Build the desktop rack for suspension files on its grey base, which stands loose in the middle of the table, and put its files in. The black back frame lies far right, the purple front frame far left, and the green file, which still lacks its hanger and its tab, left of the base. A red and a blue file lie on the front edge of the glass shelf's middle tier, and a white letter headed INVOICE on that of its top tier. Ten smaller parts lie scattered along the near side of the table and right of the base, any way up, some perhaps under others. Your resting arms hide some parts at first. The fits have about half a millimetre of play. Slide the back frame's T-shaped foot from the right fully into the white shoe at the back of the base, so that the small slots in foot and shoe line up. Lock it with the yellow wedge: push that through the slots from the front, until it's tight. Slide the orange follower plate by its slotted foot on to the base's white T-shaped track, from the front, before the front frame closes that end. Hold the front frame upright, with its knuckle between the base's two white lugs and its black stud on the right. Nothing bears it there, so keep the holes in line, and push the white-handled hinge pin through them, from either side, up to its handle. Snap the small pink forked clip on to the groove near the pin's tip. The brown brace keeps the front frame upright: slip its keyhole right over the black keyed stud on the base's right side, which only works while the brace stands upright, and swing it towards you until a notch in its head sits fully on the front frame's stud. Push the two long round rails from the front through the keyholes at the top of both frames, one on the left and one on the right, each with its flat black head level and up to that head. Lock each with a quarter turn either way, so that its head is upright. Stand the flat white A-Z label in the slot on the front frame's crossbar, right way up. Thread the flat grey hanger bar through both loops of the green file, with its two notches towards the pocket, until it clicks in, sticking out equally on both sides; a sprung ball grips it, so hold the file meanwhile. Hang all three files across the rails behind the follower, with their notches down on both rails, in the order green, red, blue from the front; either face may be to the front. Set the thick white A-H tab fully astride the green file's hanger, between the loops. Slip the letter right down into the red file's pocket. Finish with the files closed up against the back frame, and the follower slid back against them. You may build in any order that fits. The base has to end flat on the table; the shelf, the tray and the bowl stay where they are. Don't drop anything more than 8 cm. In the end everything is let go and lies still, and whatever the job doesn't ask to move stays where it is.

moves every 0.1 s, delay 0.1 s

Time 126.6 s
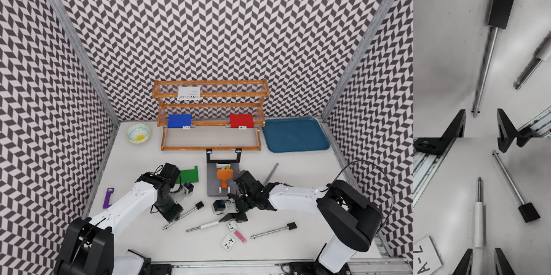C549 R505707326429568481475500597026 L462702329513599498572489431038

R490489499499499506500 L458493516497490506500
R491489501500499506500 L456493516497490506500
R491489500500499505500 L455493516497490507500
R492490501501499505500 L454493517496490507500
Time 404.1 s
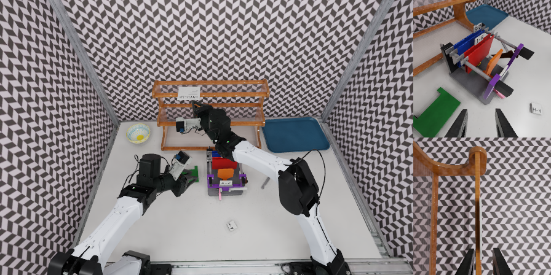C549 R482640418451498587502400499023 L483673355572550548561487422033

R505503515
R505504513
R504504512
R504504511
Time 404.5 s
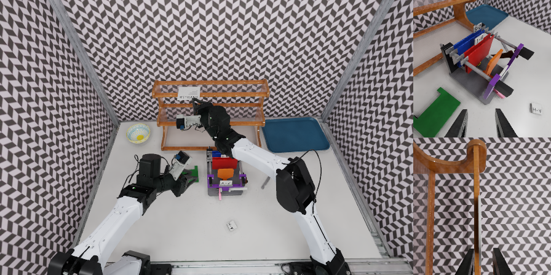C549 R482640422452498587503400499023 L483673355572550548561487422033

R505505511
R506505511
R505504511
R505504510
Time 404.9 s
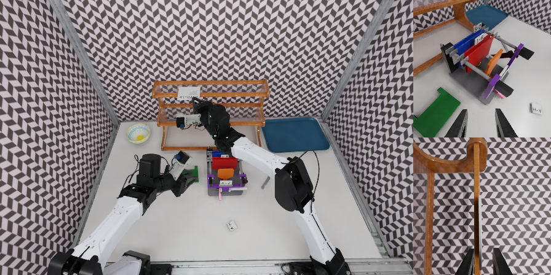C549 R482640423451498587502400499023 L483673355572550548561487422033

R505504508
R506504507
R505504506
R505503506
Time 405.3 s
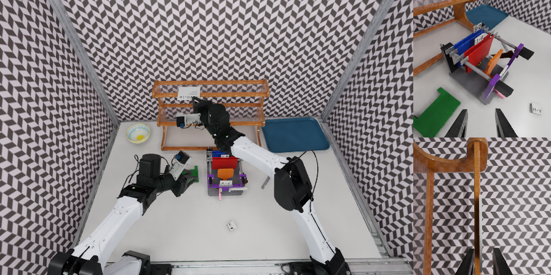C549 R482640424451498587502400499023 L483673355572550548561487422033

R505503506
R503502504
R501502501
hold
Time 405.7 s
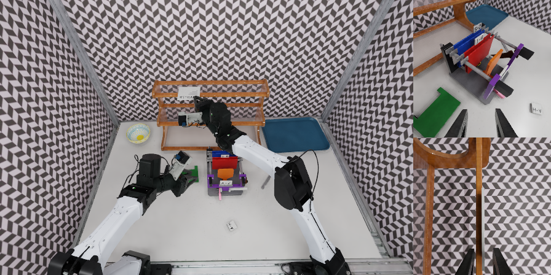C549 R483641426452499588502400500023 L483673355572550548561487422033

hold
hold
R500500499500499500478
R500500500500500500478
R500500499500500500493
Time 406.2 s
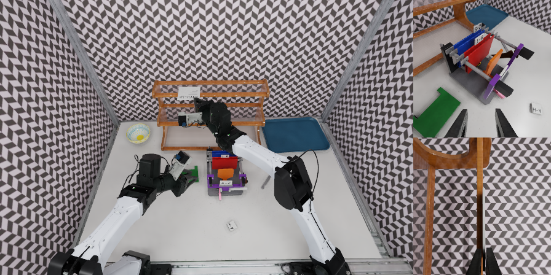C549 R483641426451499587501400500004 L483673355572550548561487422033

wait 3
R501498501
R502496501
R500494487
R497492473
R502490469
